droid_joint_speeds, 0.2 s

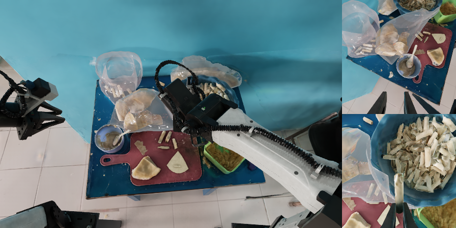R joints 47 99 82 -52 21 40, 315 -61 160, 48 0 -88, 5 -100 3, 10. L joints 23 76 72 -78 44 78, 260 296 237, 37 -59 -72, -85 -53 0, 24. Camera 29 -20 735, 46 3 -89, 6 -100 0

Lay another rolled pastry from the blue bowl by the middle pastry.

[0.40, 0.11, 0.03, 0.01, 0.17, 0.40, 0.91, 0.00, 0.00, 0.00, 0.00, 0.00, 0.00, 0.74]
